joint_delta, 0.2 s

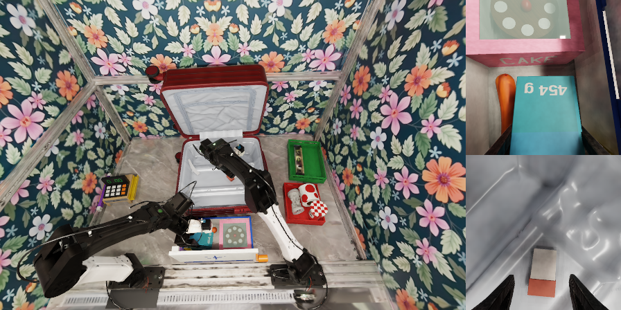R joints 38 145 141 -83 30 84, 443 -68 88, 32 -36 -87, -73 -68 1, 59. L joints -45 73 39 -36 27 43, 125 76 69, -13 -51 -85, -99 7 11, 58. Camera -135 -72 897, 64 0 -77, -2 -100 -2

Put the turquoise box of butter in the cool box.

R499493494504498497501 L502506499506513501498
